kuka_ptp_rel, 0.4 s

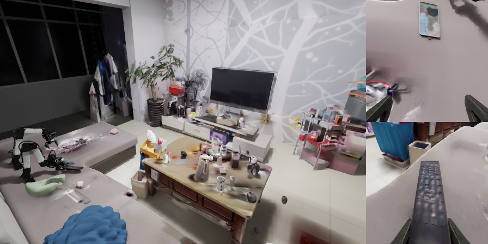R joints -16 103 19 60 35 13, 317 -392 62, 56 -76 -33, -80 -60 3, 45. L joints 0 112 87 -63 46 83, 375 80 137, 4 -71 -70, -100 -9 4, 93. Camera -233 -2478 1366, 73 55 -40, 60 -80 0

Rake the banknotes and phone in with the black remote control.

R: PTP_REL {A1 -0.14, A2 6.55, A3 -0.38, A4 6.22, A5 -0.32, A6 -0.36}
R: GRIP(0.0)
L: PTP_REL {A1 -9.65, A2 0.65, A3 -1.34, A4 9.11, A5 -4.79, A6 -12.17}
L: GRIP(93.7)
